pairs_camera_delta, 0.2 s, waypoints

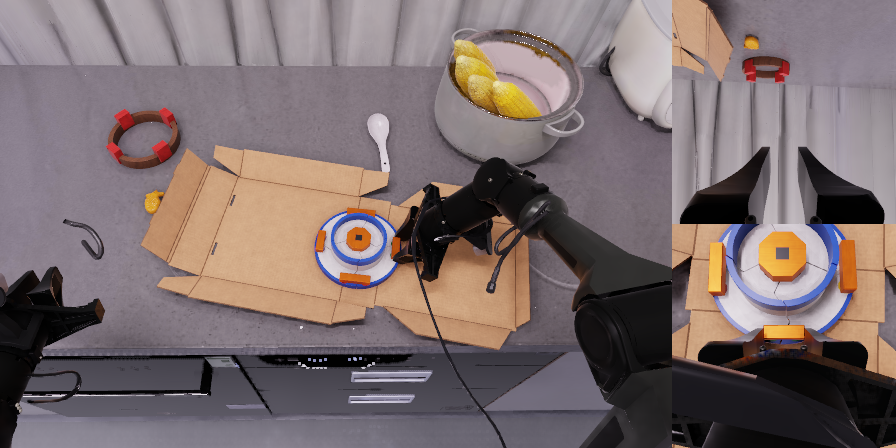R 111 38 778, -49 40 77, 13 -85 52, 37. L -350 68 553, -18 -56 80, -98 17 -10, 20. Camera 711, 0 -52 -85

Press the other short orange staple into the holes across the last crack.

R: position x=+0 y=+0 z=-1 rotation rx=+0.3 ry=-0.1 rz=-0.1 grip=+14 | L: position x=+0 y=+0 z=+0 rotation rx=-0.1 ry=-0.1 rz=+0.1 grip=-1
